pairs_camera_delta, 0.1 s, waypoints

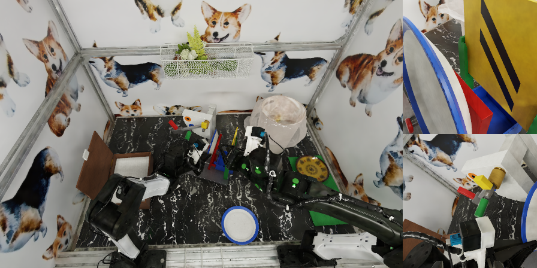R 80 46 684, -53 -46 71, 71 22 67, 35. L 28 91 880, 77 -27 57, 60 62 -51, 4. Camera 894, -1 -63 -77

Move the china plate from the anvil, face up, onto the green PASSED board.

R: position x=+0 y=+1 z=+0 rotation rx=+0.3 ry=+0.1 rz=+0.2 grip=+1 | L: position x=+0 y=-3 z=-2 rotation rx=+0.4 ry=+0.6 rz=-0.6 grip=-4
